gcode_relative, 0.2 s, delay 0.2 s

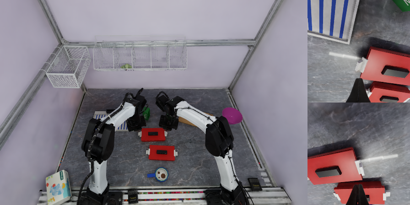R 342 -29 84, 1 9 -100, -25 -96 -9, 0. L 344 139 77, 1 -7 -100, 25 -97 7, 0. Camera -118 63 894, 64 -2 -77, -2 -100 1

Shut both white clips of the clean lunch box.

T1 G91 G1 X0.1 Y0.7 Z0.6 A0.0 B0.0 C0.0 S0.3
